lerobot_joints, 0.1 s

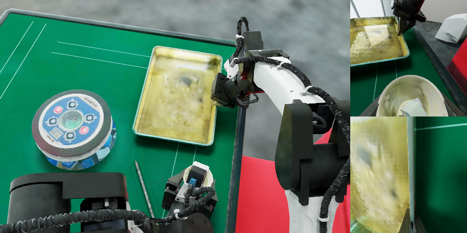R joints 17 138 111 -48 -22 18, 480 -14 29, 13 43 -89, 7 -90 -43, 3. L joints -68 105 19 54 -53 -26, 242 -8 52, 93 -18 -32, -19 -98 -1, 65. Camera -4 -3 720, 51 11 -85, 22 -98 1
{"right_j1.pos": 17.4, "right_j2.pos": 137.7, "right_j3.pos": 111.1, "right_j4.pos": -47.6, "right_j5.pos": -21.9, "right_j6.pos": 18.4, "right_grip.pos": 3, "left_j1.pos": -67.8, "left_j2.pos": 104.7, "left_j3.pos": 18.5, "left_j4.pos": 54.2, "left_j5.pos": -52.7, "left_j6.pos": -26.0, "left_grip.pos": 69}

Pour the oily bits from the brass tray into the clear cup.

{"right_j1.pos": 17.2, "right_j2.pos": 138.9, "right_j3.pos": 110.3, "right_j4.pos": -49.7, "right_j5.pos": -21.1, "right_j6.pos": 17.0, "right_grip.pos": 0, "left_j1.pos": -67.5, "left_j2.pos": 104.5, "left_j3.pos": 18.3, "left_j4.pos": 53.5, "left_j5.pos": -51.8, "left_j6.pos": -25.7, "left_grip.pos": 54}
